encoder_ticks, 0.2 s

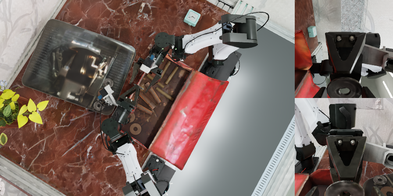R joints 31 82 29 51 -58 0, 215 -6 227, 0 100 -1, 100 0 -2, 66. L joints -30 81 29 50 59 -89, 219 12 227, 1 -100 -1, 2 -1 100, 43. Camera 102 123 1292, 6 -10 -99, -86 -51 0
2406,2978,2379,2627,1386,2043,66,1708,2966,2379,2616,2725,1030,43

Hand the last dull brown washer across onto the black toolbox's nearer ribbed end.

2406,2976,2381,2628,1386,2043,65,1708,2966,2379,2616,2725,1030,31
